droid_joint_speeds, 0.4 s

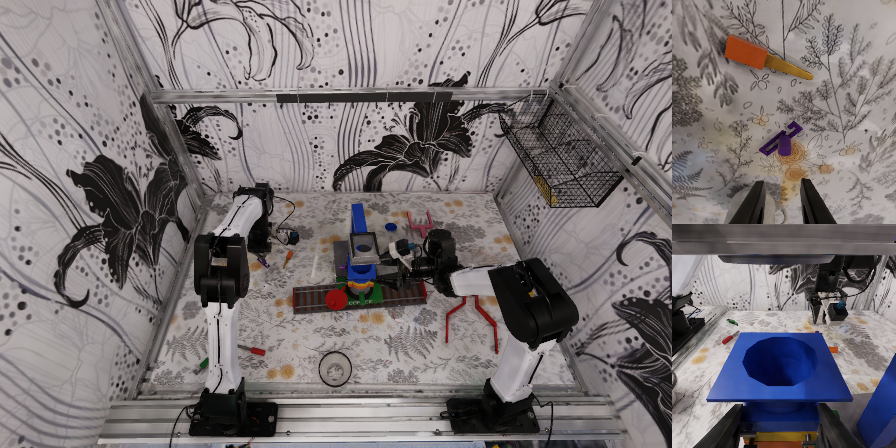R joints 17 106 46 36 -71 -23, 326 -46 150, 2 99 -13, 100 -2 -1, 54. L joints -2 133 115 -73 -4 83, 447 292 67, 0 11 -99, -100 -4 -1, 26. Camera -129 58 897, 64 0 -77, -1 -100 -1

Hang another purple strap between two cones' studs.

[0.00, 0.01, 0.01, -0.01, 0.00, 0.00, 0.85, 0.01, 0.03, -0.18, 0.21, 0.00, 0.01, 0.70]
